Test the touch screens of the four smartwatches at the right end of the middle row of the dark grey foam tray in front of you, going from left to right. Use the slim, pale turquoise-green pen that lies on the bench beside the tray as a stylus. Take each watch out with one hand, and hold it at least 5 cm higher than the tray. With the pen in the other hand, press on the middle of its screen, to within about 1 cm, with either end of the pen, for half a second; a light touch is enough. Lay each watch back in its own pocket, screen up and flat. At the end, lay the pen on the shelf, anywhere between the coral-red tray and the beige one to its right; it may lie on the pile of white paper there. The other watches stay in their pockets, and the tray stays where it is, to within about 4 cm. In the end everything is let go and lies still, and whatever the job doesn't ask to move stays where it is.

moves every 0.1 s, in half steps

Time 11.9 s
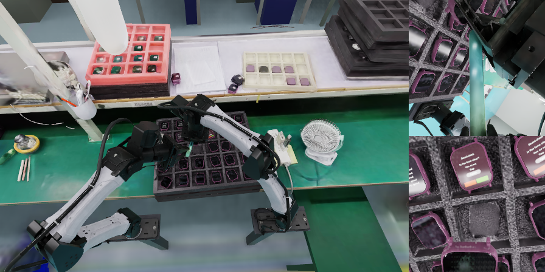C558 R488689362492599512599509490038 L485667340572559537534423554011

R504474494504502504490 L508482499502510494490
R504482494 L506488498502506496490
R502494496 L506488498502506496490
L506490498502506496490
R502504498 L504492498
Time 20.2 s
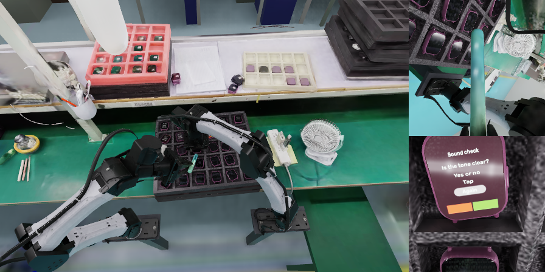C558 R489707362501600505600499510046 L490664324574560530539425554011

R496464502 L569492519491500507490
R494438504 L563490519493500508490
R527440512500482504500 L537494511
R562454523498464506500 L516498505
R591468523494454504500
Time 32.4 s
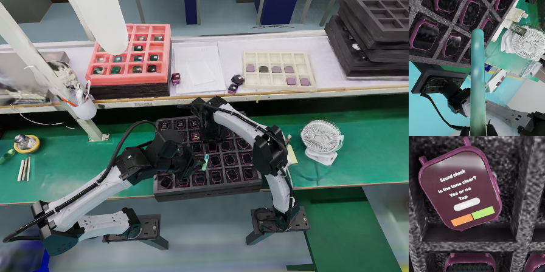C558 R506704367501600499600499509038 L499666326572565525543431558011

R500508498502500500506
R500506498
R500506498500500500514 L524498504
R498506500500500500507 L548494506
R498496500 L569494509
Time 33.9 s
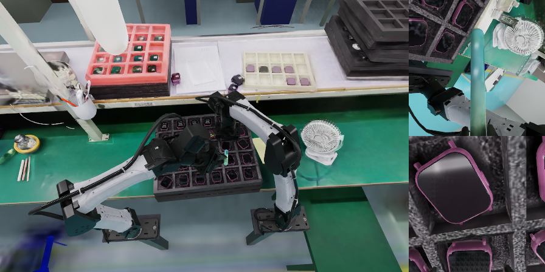C558 R522701368503600497600497491046 L517662328572565524543431558011

R498476498506504504500 L502506500
R498476498506504504500
R496474498506502504500
R496476498506502504500
R498482500
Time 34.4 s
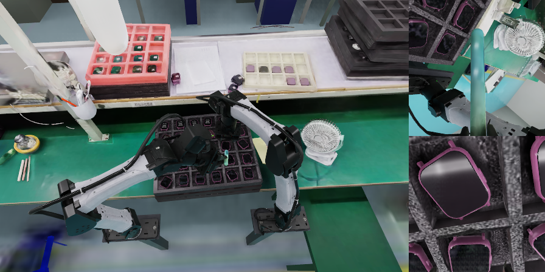C558 R522699368502600499599498489046 L517663328572565525543431558011

R500490500
R498496500
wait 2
R500510502
R500522502
R502532500
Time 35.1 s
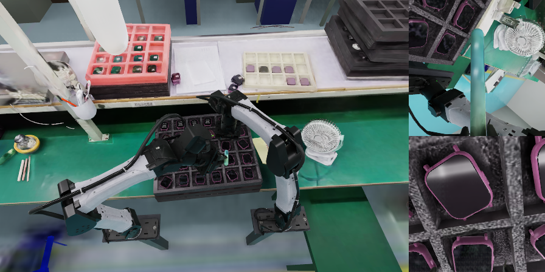C558 R522699369500600500599500488046 L517663328572565525543431558011

R504538496
R502532496
R502528496
R502522496
R502518496
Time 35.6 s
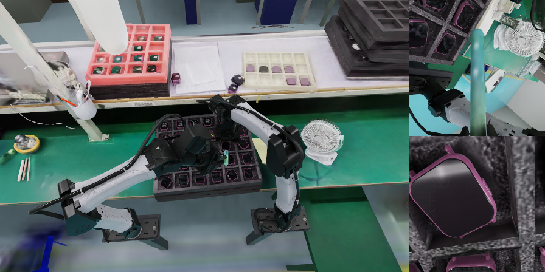C558 R522704369501600500599499488046 L517663328572565525543431558011

R506514496
R508514495
R510514495
R513514493
R515516493
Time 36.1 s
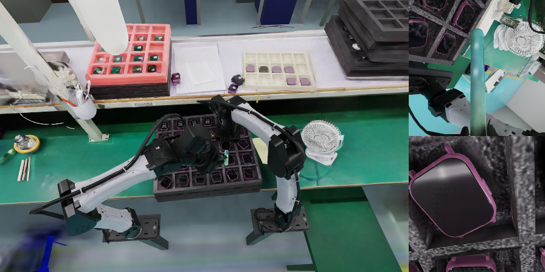C558 R522704369500600501599500488045 L517663328572565525543431558011

R517516493
R513516493496492498500
R509516491496486496500
R509516493496486496500
R509516493496490496500
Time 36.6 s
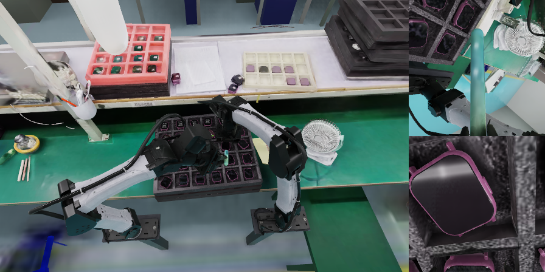C558 R522704368499600502600501491045 L517663328572565525543431558011

R509516493496492496500
R509516493496494496500
R509516493496496496500
R509516493494496496500
R509516493494496496500
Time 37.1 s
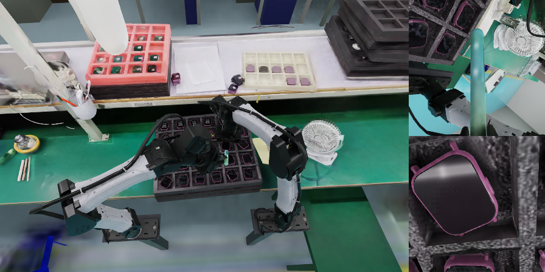C558 R522704368498600502600502493045 L517663328572565525543431558011

R506514494494496496500
R506514494496498496500
R506514494496500496500
R506514494496500496500
R506514494494500496500
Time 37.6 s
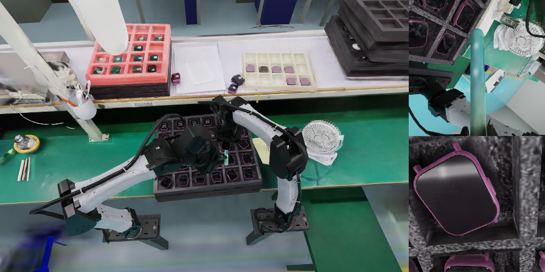C558 R522704368498600503600502494045 L517663328572565525543431558011

R506514494494500496500
R504512494494500496500
R506512494494500496500
R504512494494500496500
R504514494494500496500
R504514494494500496500
R506500494494500496500
R506486494494500496500
R501470492496500496500
R486456503
R473456514508502505500
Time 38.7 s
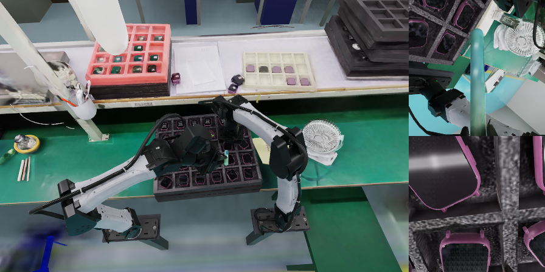C558 R524701365502600497600498495045 L517663328572565525543431558011

R469464516510504505500
R477478514508502503500
R485482519506504502500
R490484521506504502500
R490482523508504505500
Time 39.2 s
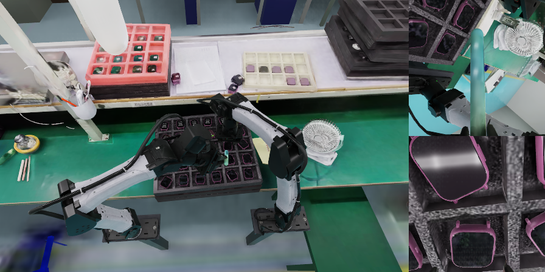C558 R523699365502600497600498496045 L517663328572565525543431558011

R488484521508504505500
R489484519508504505500
R489484519508504505500
R489484519508504505500
R489484519508504503500
R491486515506502502500
R493494512
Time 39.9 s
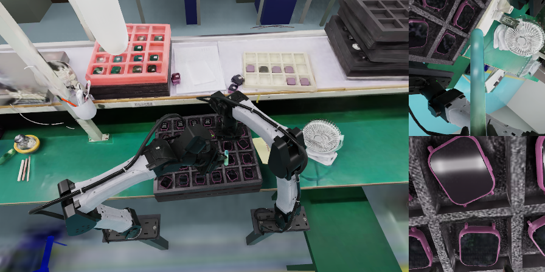C558 R522697367500600500600500495045 L517663328572565525543431558011

R498500506
hold
hold
hold
hold
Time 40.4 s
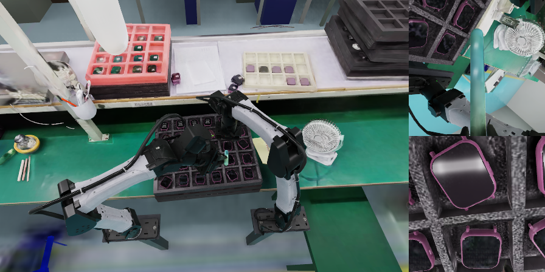C558 R522698367500600500600500495045 L517663328572565525543431558011

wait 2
R504504480
R507506460500502500500
R515510463
R512498479
R507496492506500504500
R508504495
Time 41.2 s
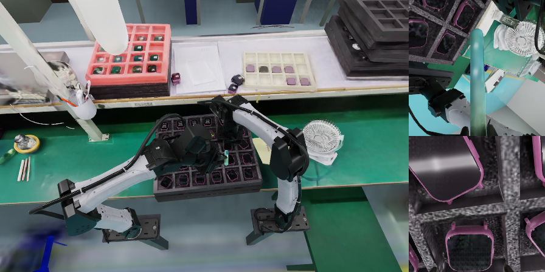C558 R524701364502600498600498493045 L517663328572565525543431558011

R506512494
R505514492
R505514492
R505512490
R505510490
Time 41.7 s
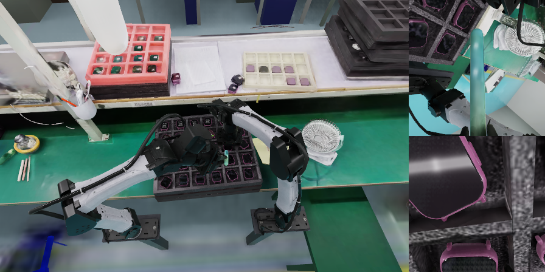C558 R524706364502600498600498493045 L517663328572565525543431558011

R507510490502496502500
R505504492
R503502492502496502500
R503500492
R503500492
R503500492
R503500492
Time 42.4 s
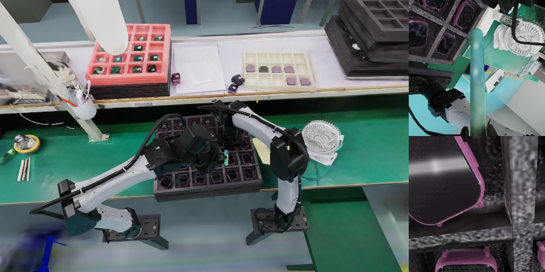C558 R524707364502600499600498493045 L517663328572565525543431558011

R502500494
R502500494
R502500494
R502500494
R502500496
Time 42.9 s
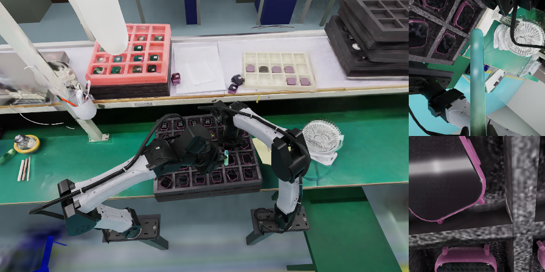C558 R524707364501600500600499495045 L517663328572565525543431558011

R502500496
hold
R500500498500500500484
R500500498500500500484
R496500500500500502491
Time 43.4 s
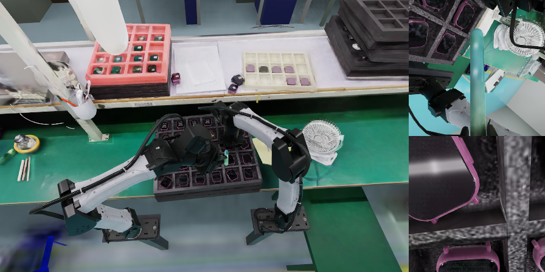C558 R525707364502600500600498495039 L517663328572565525543431558011

R498500500500500502491
R498500498500500502491
hold
hold
R494488504
R491478507
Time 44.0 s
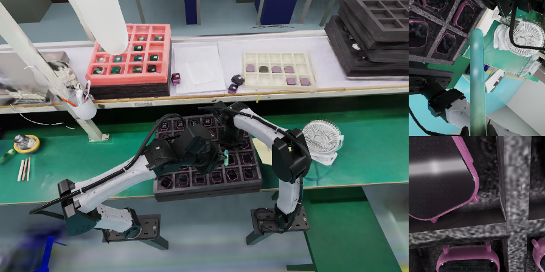C558 R525707363502600500600498495039 L517663328572565525543431558011

R489460511
R489446513
R491420515504504504490
R492400519510510507490
R490408523512510507490 L502504520502500496490
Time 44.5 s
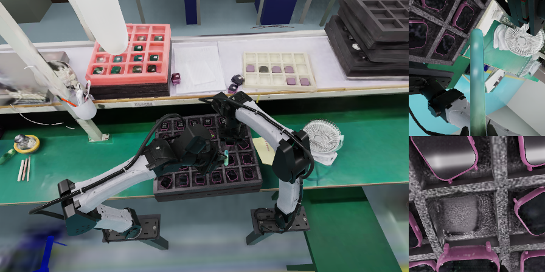C558 R524693362501600498600499494039 L517663328572565525543431558011

R492426521512510505490 L507506539504498494490
R494456520510508503490 L511514561508496495490
R494480520508506503490 L508528573508494497490
R497494516504506500490 L507532567508496499490
R497494516504504500490 L502536556506498500490
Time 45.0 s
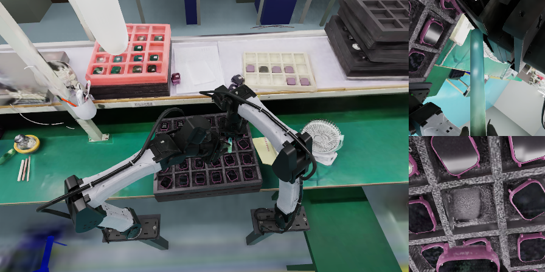C558 R524686363499600501600501491039 L521661340576557532534424555011

R497494516504504500490 L497536534
R497494516504504500490 L495534518502502506490
R499498514 L494528506500504506490
R501502510 L494526506500504506490
R502502506 L494526506
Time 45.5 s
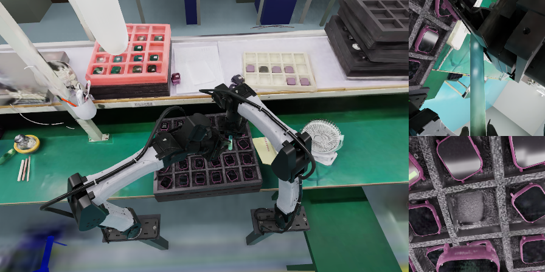C558 R523685364498600502599502490039 L521662343576556533534423554011

R502500504 L492526505
L494522504
L496514502
L498506500
hold
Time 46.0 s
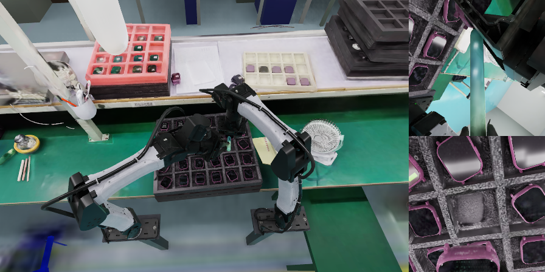C558 R523685365498600502599502490039 L520665343575558532536424554011

hold
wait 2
L500498522
L501496544
L503504544
L510498533504502496490
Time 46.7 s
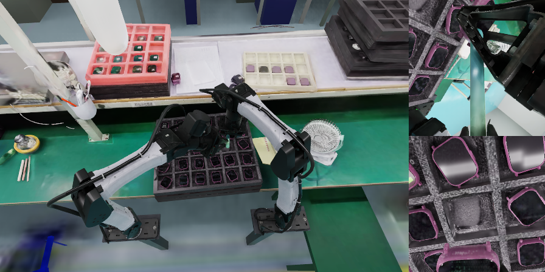C558 R524686365500600503599501489039 L520668349574560531537425556011

R496498496 L507502517504500496490
R494498496 L505510508
R494498496 L502512500
R496498496 L498510498
R498498496 L498506498
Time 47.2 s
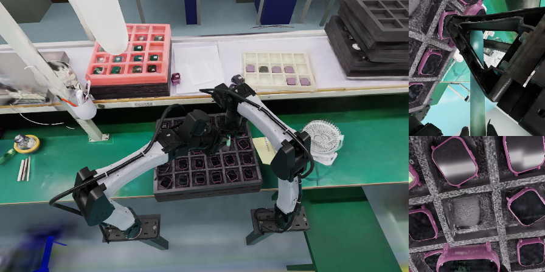C558 R524686365500600503599501489039 L521669351575557532535423554011

R498498496 L498506498
R498498496 L498506498
R498498496 L498506498
R500498496 L498506498
L498506498
R500498496 L498506498
R500498496 L498506498
L498504498
L498504500
hold
R500496498
R500496500
R500496500
R500496500 L500490500
R500496500 L500480502
R500496500 L505478508
R502496502 L511476515
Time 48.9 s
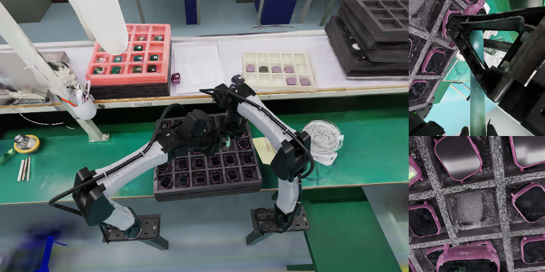C558 R523686364498600501599502489039 L520669350575559531536425555011

R504496502 L511488515
R504498504 L511500513
R504498504 L509504511
L507510511
L505508508
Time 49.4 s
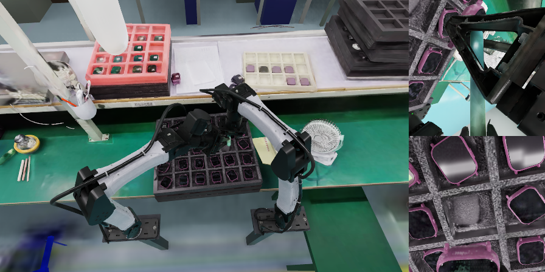C558 R524686365499600502599501489039 L521669350575558531536424554011

L503508508
L504508506
L504508506
L502508506
L502508506
L502506506
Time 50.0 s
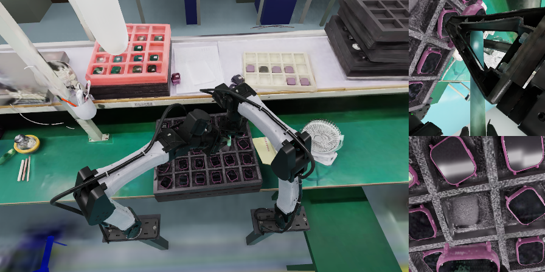C558 R525686365500600503599501489039 L521669351576557532535424554011

L502506506
L502506506
L502506506
R496500500 L500506504
R496500500 L500506504
R496500498 L500506504
R496500498 L500504504
R496500498 L498504504
R496500498 L498504504
R496500498 L500504504
R496500498 L500504504
R496500498 L498504504
R496500498 L498504504
R496500498 L494484479
R496500498 L488462453
